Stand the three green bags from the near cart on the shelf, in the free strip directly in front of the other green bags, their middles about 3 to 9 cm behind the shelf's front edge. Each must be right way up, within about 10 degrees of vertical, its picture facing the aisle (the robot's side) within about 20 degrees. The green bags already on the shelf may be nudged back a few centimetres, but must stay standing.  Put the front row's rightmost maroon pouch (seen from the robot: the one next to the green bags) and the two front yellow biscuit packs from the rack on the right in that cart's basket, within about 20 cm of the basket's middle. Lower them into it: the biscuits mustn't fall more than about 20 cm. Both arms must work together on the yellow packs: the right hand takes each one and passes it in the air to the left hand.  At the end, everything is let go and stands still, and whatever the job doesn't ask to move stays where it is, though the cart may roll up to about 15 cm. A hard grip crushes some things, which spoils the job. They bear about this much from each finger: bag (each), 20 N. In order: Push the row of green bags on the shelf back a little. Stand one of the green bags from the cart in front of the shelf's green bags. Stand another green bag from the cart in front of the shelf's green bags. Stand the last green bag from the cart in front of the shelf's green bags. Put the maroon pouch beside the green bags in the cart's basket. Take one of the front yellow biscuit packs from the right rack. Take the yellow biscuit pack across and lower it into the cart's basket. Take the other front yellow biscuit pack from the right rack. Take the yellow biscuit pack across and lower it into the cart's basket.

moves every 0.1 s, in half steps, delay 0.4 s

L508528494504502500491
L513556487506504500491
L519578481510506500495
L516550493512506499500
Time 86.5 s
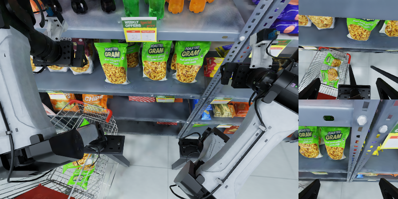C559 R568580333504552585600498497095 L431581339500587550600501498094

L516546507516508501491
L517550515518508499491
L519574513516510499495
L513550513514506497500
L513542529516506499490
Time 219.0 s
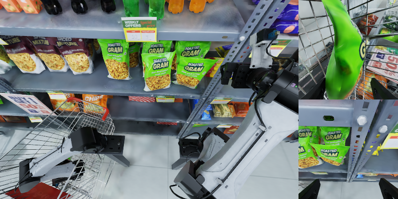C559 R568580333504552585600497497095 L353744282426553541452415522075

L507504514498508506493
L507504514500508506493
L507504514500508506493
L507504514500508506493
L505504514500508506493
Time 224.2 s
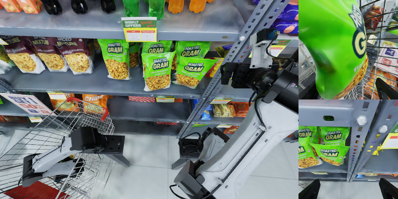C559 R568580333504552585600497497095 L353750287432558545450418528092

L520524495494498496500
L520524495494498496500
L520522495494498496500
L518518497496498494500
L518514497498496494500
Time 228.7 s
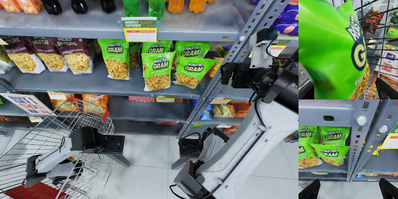C559 R568580333504552585600497497095 L349754284429556543451417528092

L500504502500500498495
L500506502498502498493
L500506504498502498493
L500506504498502500493
L498502504500502500493
L496500504500502502493
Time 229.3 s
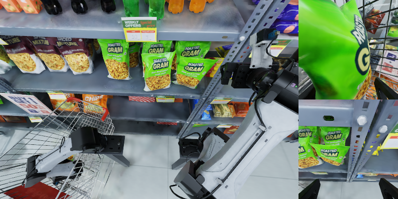C559 R568580333504552585600497497095 L349754284430557542450418528087

L496500504500502502493
L496500504500502502493
L496500504500502502493
L496500504500502502495
L496500504500502502493
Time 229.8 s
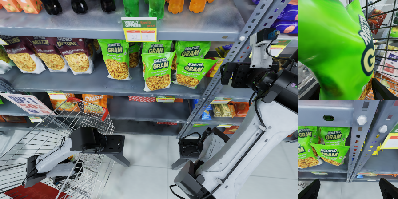C559 R568580333504552585600497497095 L350755284431559542449419528077

L496498502498502502507
L496498502
L496500502
L496500502
L496500502
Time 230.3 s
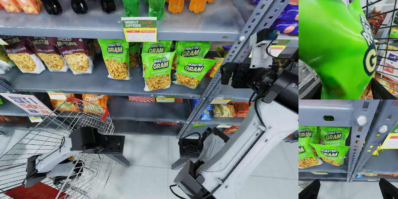C559 R568580333504552585600497497095 L350755284431559542448419528074

L496498502
L496498502
L496500502
L496500502
L496500504
L500488506
L506478510
L509466512
L505458512496502500500
L498444508
L490428504
L482414497496500506506
L470402491496500510500
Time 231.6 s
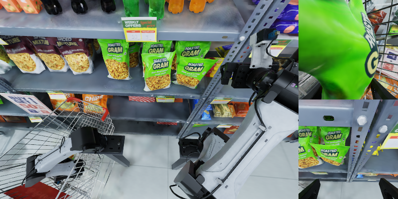C559 R568580333504552585600497497095 L352753286431559542448419528074

L455418484495500516506
L449438482495500518500
L453460486495500518506
L462466490497500516500
L462466490497500516506
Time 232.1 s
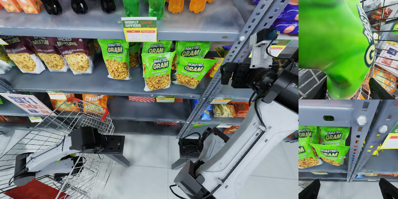C559 R568580333504552585600497497095 L358744289436564543442423528069

L462466490497500516500
L463468490499500514506
L468472491499500512500
L476480495500502508506
L490490500
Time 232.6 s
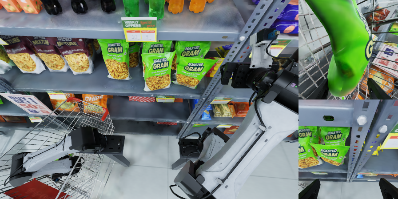C559 R568580333504552585600497497095 L356741288435563542444422529064

L498498504502502502506
L506502506
L506502506502502500506
L506502506
L506502506502502500506
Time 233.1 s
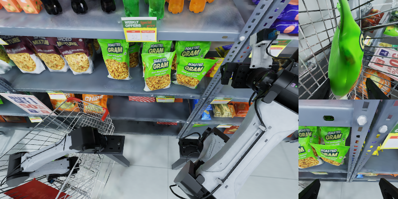C559 R568580333504552585600497497095 L352738286431560541448420530059

L506502506
L506502506502502498506
L506504506
L506504506502502498506
L506504506
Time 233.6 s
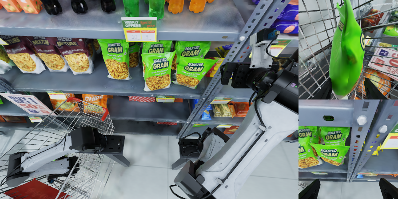C559 R568580333504552585600497497095 L352738286431560541448420530054

L504504504502502498506
L504504504
L504504504502500498506
L504504504
L504504504500500498506
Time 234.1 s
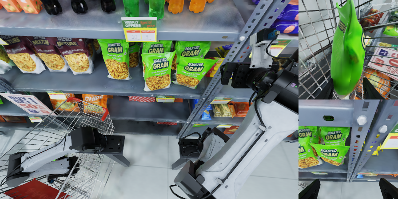C559 R568580333504552585600497497095 L352737286431560541449420530049

L504504504
L504504504500500498506
L504504504
L504504504500500498506
L504504504
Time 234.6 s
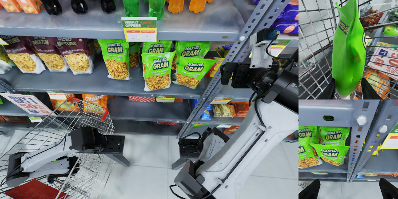C559 R568580333504552585600497497095 L352737286431559541449420530044

L504504504500500498506
L504504504
L504504504
L504506504500500498506
L504506504
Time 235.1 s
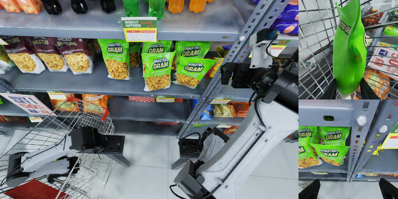C559 R568580333504552585600497497095 L352737286431559541449419530039

L504506504
L504506504
L504506504500500498506
L504506504
L504506504
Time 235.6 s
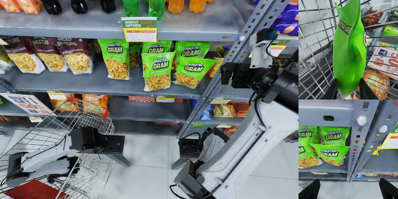C559 R568580333504552585600497497095 L352737286431559541449419530036

L502506504
L504506504
L504506504500500498506
L496500506498500494521
L488496509496498490522
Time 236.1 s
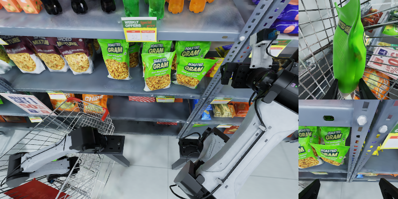C559 R568580333504552585600497497095 L352737286431559542449419530034

L480490511493498486532
L470484507491496484519
L466490498491494484517
L469502487491492484507
L467510477491492486506
L463514468489492488500
L456514462488492491500
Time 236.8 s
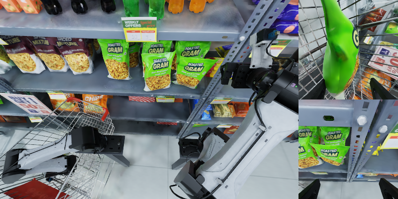C559 R568580333504552585600497497095 L351736288434563541446422532075

L450508458486492495500
L450500458486494501500
L446498464484494505500
L444496466482494507500
L443496469482494509500
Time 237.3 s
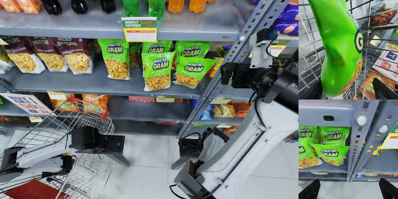C559 R568580333504552585600497497095 L351740288441570541437429531083

L443498473480494511500
L441498475481496513500
L441500477481496513500
L443500477483494513500
L447496476483494515500
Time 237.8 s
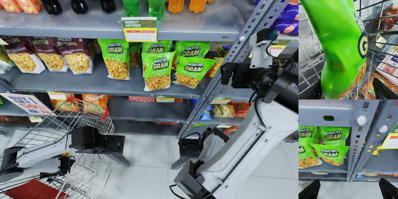C559 R568580333504552585600497497095 L350743287446574541432433530083

L453494476485494515500
L459494476487494513500
L463494474487494513500
L467494473486492511500
L467494475486494511500
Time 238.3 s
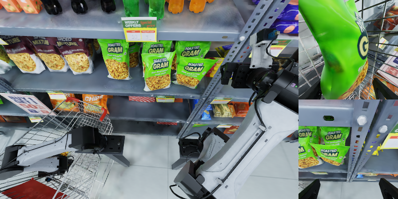C559 R568580333504552585600497497095 L347744288447575539432434533083

L469492477488494511500
L471492481490496510500
L475490485492498510500
L479490489494498508500
L484492493496500508500
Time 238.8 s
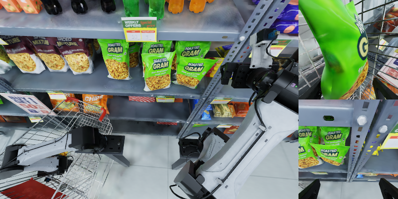C559 R568580333504552585600497497095 L346745287446575537432435533083

L492494494
L510504502
L522510505502500492500
L524512505504500490500
L524512505504500490500
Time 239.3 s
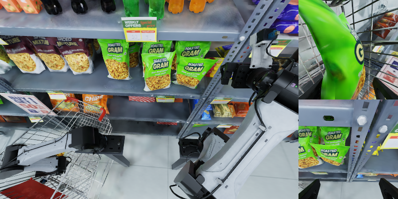C559 R568580333504552585600497497095 L341743284440573533436432535083

L524512505504500490500
L522510505504500490500
L518510505502500492500
L514508503502500492500
L508506502
